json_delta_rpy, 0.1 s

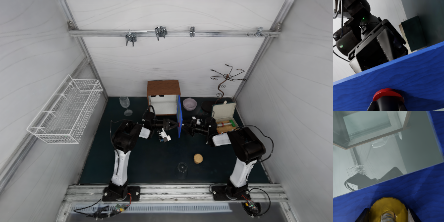R 376 -53 134, 39 91 -12, -31 1 -95, 43. L 375 -12 135, 0 -100 0, 41 0 -91, 24. Camera -130 65 883, 64 -1 -77, -1 -100 1

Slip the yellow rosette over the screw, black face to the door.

{"right": {"position": {"x": -1.1, "y": 2.3, "z": -0.2}, "grip": 0.35}, "left": {"position": {"x": 0.7, "y": 1.3, "z": 1.0}, "grip": 0.00}}
